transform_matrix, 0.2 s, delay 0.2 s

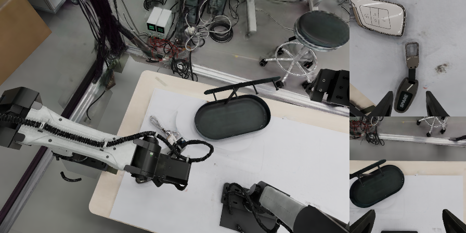R 271 -353 303, 46 0 -89, 0 -100 0, 94. L 19 17 58, 7 -4 -100, -55 -83 -1, 45. Camera -32 -50 704, 35 9 -93, 26 -96 0
right matrix: 0.890 0.003 0.456 0.271 0.003 -1.000 0.001 -0.353 0.456 0.001 -0.890 0.303; gripper: 0.094
left matrix: 0.831 -0.552 0.068 0.019 -0.551 -0.834 -0.039 0.017 0.078 -0.005 -0.997 0.058; gripper: 0.045

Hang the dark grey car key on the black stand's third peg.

left matrix: 0.835 -0.546 0.074 0.031 -0.543 -0.838 -0.054 0.001 0.091 0.005 -0.996 0.053; gripper: 0.044
